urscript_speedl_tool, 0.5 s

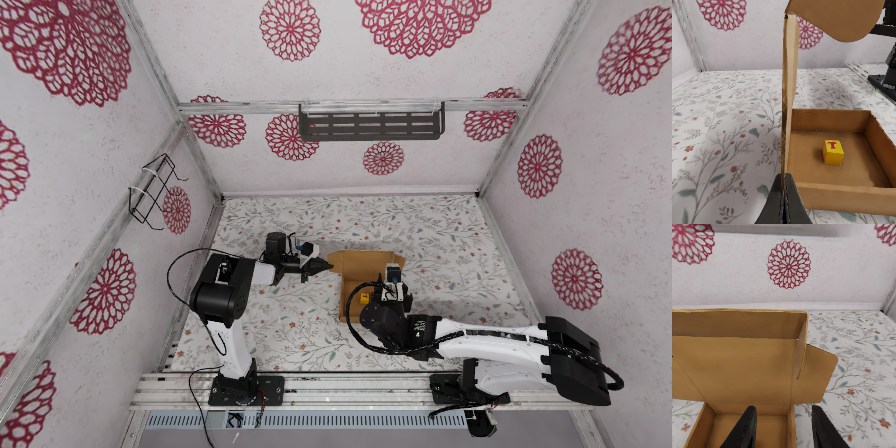R 129 694 370, 5 22 97, 100 -3 -5, 39. L -38 781 461, 99 14 2, 2 5 -100, 2. Camera 891, -2 78 63, 100 2 0

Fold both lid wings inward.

speedl(in_tool([0.000, -0.001, 0.000, 0.00, 0.00, -0.01]), a=5) # right
rq_move(144) # right
speedl(in_tool([0.000, 0.001, 0.001, 0.01, 0.00, 0.00]), a=5) # left
rq_move(255) # left
